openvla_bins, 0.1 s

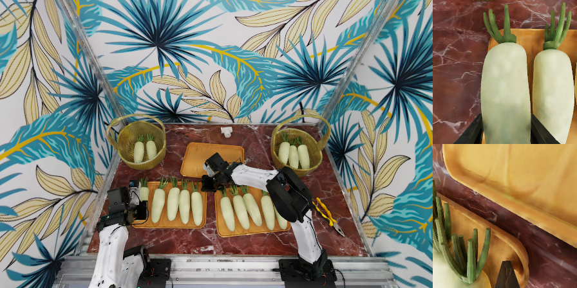R -61 209 942, -57 47 67, 80 16 57, 0. L -316 258 843, -3 9 99, 100 -2 4, 48. Camera 889, 1 -62 -79

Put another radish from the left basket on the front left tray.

128 128 128 128 128 128 0 128 128 128 128 128 128 77
